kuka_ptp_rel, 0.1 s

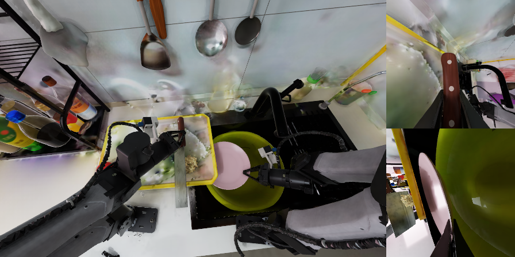R joints -32 106 29 -38 -51 -32, 178 -188 -22, 18 80 -57, -11 -56 -82, 5. L joints -27 58 13 21 8 -66, 269 67 107, 74 -53 -40, 10 -51 85, 27. Camera 66 -9 551, 46 7 -88, 7 -100 -4

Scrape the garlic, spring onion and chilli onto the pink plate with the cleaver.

R: PTP_REL {A1 0.11, A2 -0.09, A3 0.04, A4 0.06, A5 0.00, A6 0.18}
R: GRIP(0.0)
L: PTP_REL {A1 0.05, A2 0.11, A3 -0.11, A4 0.27, A5 0.08, A6 0.02}
L: GRIP(2.9)
